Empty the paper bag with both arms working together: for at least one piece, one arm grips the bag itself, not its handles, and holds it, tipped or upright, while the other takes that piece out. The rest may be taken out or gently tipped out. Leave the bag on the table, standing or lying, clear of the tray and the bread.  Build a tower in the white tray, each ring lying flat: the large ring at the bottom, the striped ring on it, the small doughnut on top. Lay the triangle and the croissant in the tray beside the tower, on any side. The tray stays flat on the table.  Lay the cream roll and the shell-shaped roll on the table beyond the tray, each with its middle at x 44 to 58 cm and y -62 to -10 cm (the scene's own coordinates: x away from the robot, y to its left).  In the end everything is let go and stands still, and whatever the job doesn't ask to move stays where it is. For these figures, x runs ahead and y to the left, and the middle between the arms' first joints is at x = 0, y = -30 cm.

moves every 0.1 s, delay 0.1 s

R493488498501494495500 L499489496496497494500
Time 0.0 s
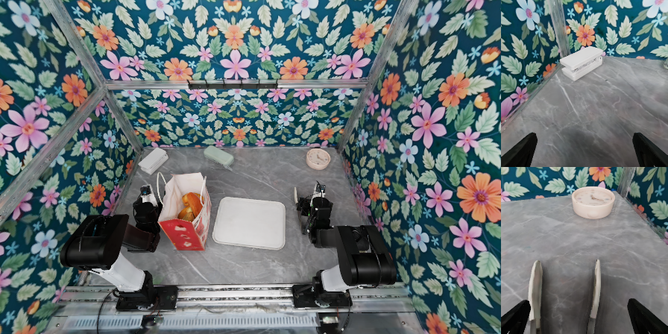C551 R567707372516546588598502481093 L392700372467525591595507532093

R486476495503487490500 L498478493493494487500
R480465494504482486500 L496465491491491482500
R477461493505479484500 L494465491489489480500
R475466491502477483500 L493482485481489478500
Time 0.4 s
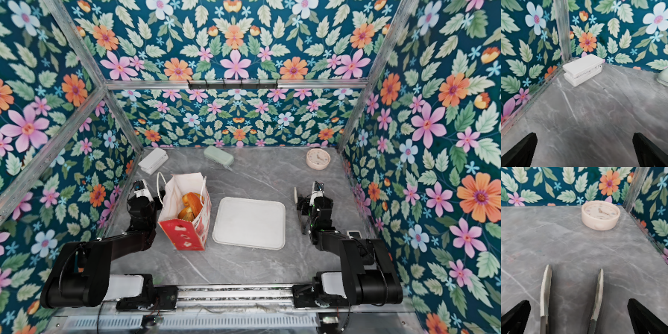C551 R563696371508539592600493494092 L392685371467527590593493536093

R475470491501477482500 L494495480476489477500
R474468492501476482500 L495495477476489477500
R472464494502476482500 L496489476478489476500
R471461494503476482500 L498486474480489476500
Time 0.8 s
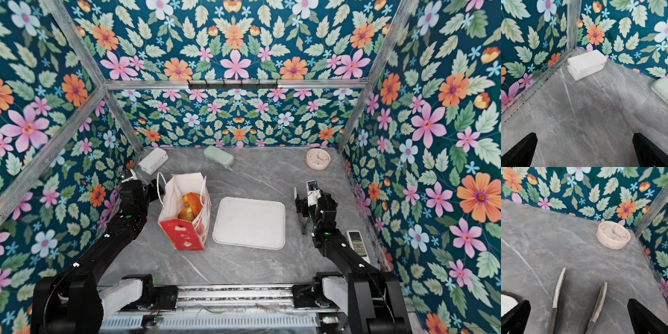C551 R557687367495536593596476514092 L391677369467549581586481547093

R471462492504476482500 L500483473481489476500
R472465489503476482500 L504483470482490476500
R472466487503476482500 L507483470482490476500
R470465486503475482500 L510488468481489476500
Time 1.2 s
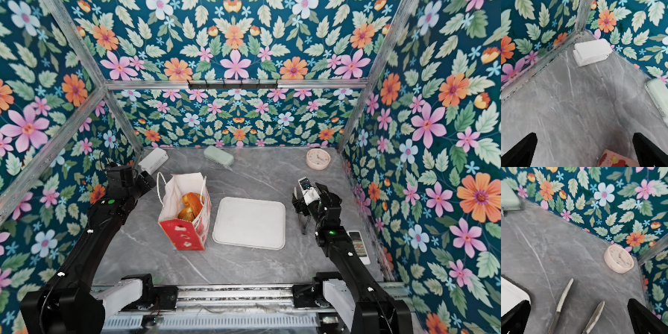C551 R550676365481534592585460533092 L391667364473565571576469557093

R469465485504475482500 L512491468481489476500
R469466483504475482494 L514492465481489476500
R469468480504476482494 L516491463482489476500
R470468478504476483493 L519491462482489477500
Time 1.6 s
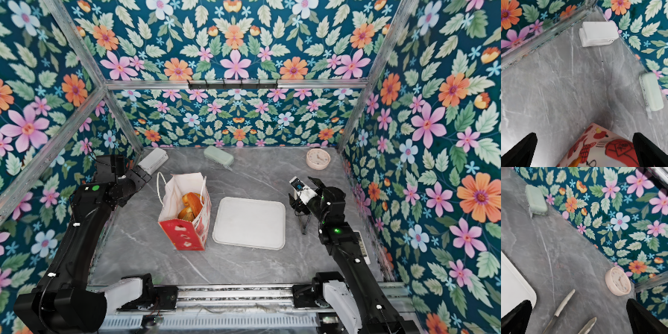C551 R541666361466535587568445549087 L394661357483579559562462569093

R470469477504476483500 L521492461482489477500
R470471476504476483494 L523493460482489476500
R469472474504476482500 L525493459482489476500
R470474473504476482494 L526493458482489476500
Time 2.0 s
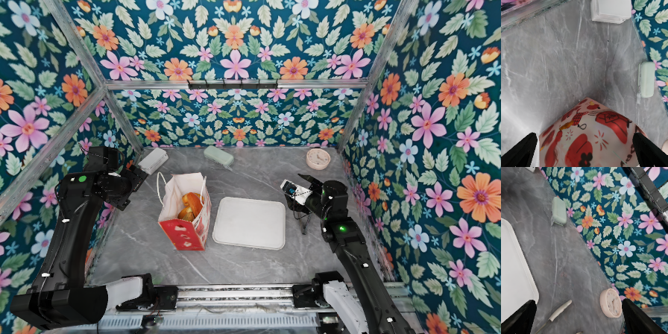C551 R532656355452538579545433559080 L401657349496588548546459579093

R471474472504477483500 L527493458482488476500
R472476473503477483494 L528493458483488476500
R472477472503478483500 L528492458484488476500
R473478472503478482494 L529492459486488476500
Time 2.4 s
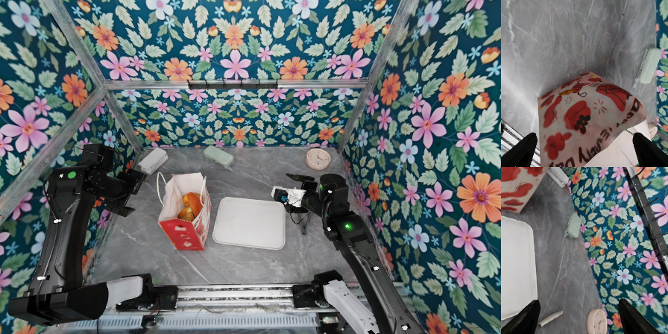C551 R523646348441542569519424562072 L408653340512592538529460587093

R474478472503478482500 L530490460489487477500
R477479473503479482494 L532490463491486476494
R479480474503480482500 L534490465493486476494
R480481474504480481494 L537494470489487476482
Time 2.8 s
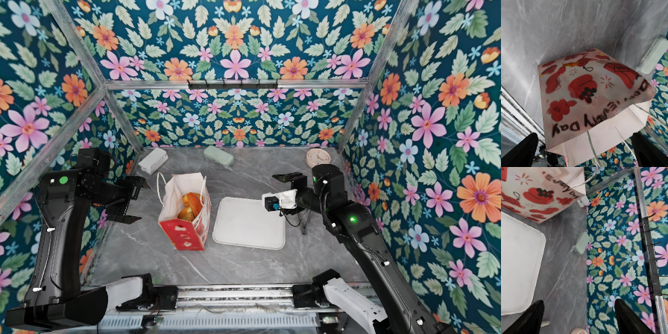C551 R513638340433549556491420560065 L415650332526589536510460591088

R481482474504481481500 L538501474485489476485
R489488480503487486500 L529504482486492481492
R493491483502489487500 L525506485484493483485
R495494485501491488500 L523504486485495485485
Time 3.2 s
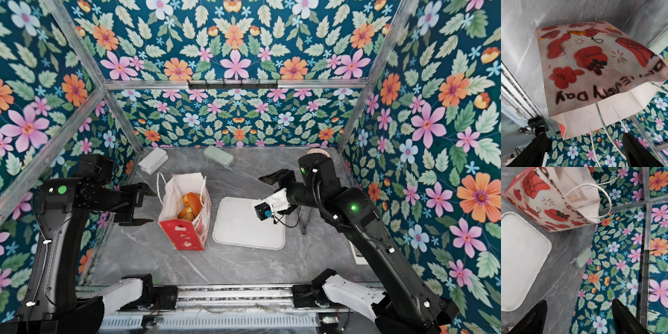C551 R507632334431556546470421553062 L424650328539586532495467594067

R492491485502490489500 L523503487486496485492
R494491486502492491500 L520505488486497487500
R500496490501495493500 L518505488486497488486
R503499494500498495500 L517504489487498490486
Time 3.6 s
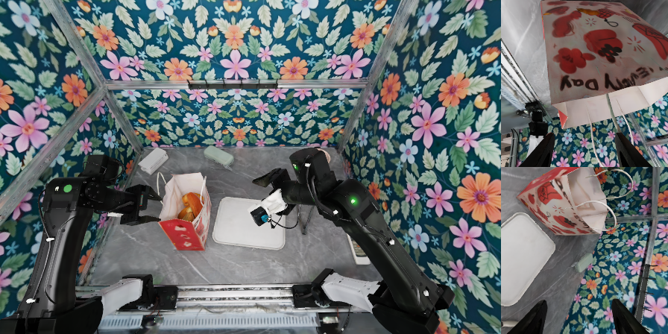C551 R503629331432561540458423547061 L429650327548584527489475596053

R504500497500500497500 L516504489487499490492
R503499497 L515504490487499491500
R502498498 L515504490487499491500
R502497498 L515504489487500491500
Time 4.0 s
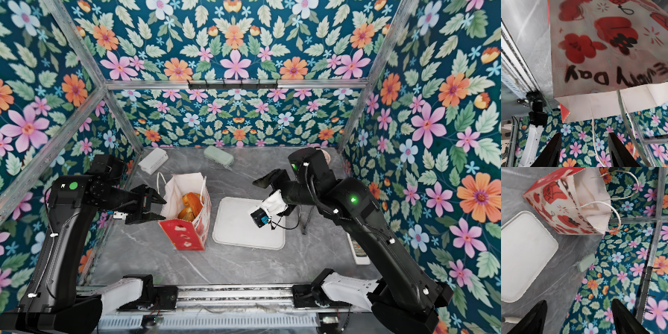C551 R504630331433563539456424548061 L433651327553582522487482598045

R502497498 L513503489489500492500
R501497498 L509503490491500494500
L507502491492500496500
L505502491493500497500
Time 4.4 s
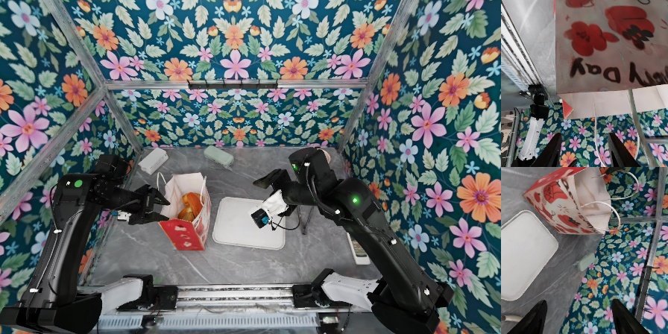C551 R504630330433563540456424548061 L435651326557580519486486598045

L505502492493500497500
L505502492493500497500
L504502492494500498500
L502502493495500499500
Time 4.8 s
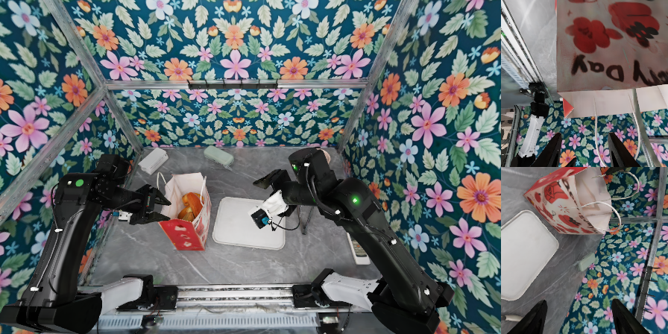C551 R504630330434563540456424548061 L436651326558579517486489598045

L501501493496500499500
L500501494497500500500
L500502494497500500500
L499502494497500500500
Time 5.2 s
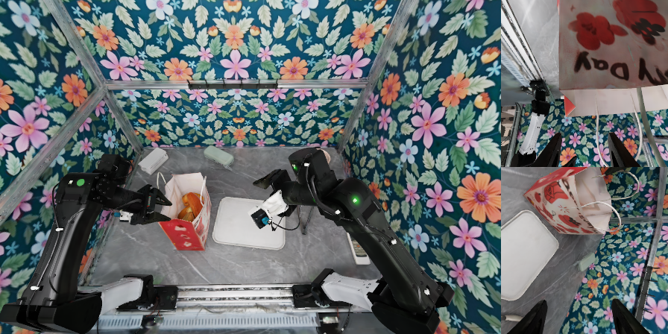C551 R504630330434563540456424548061 L436651326559579517486489598045

L499502495497500500500
L499501495
L499501495
L499501495
L499501495
L500501494
L502507494496501500500
L505514493495502500500
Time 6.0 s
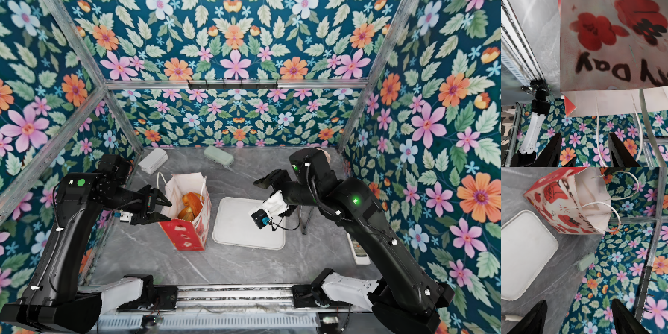C551 R504629330433563540456424547061 L436652326559579516486490599045

L506519494494503500492
L507519496496503500492
L508517500499503500492
L508516503500503500495
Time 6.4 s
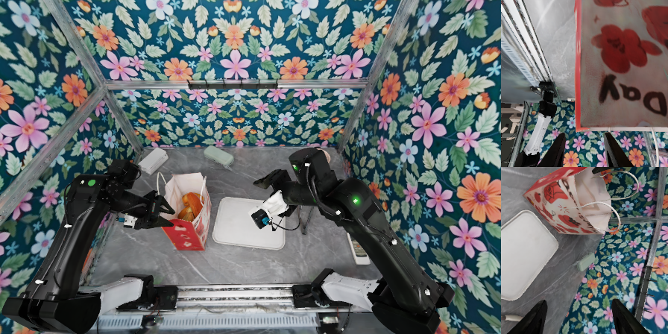C551 R504629330433563540456424547061 L438659322559581505490502599036

L509515507503502499493
L509515512505502499500
L507509516507501499482
L506502519510500498484
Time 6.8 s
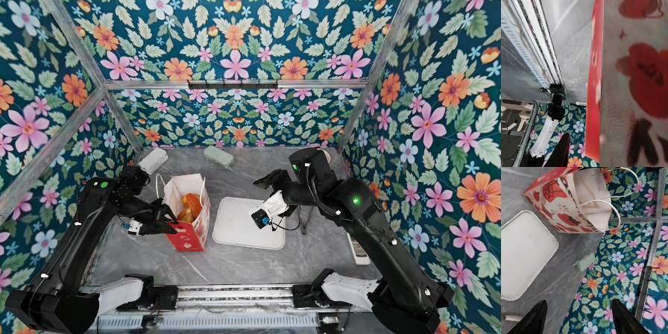C551 R504629330433563540456424547061 L440665318559581496493510599023

L504498521511499498491
L504498521511499498500
L504498521511499498500
L504498521511499498500
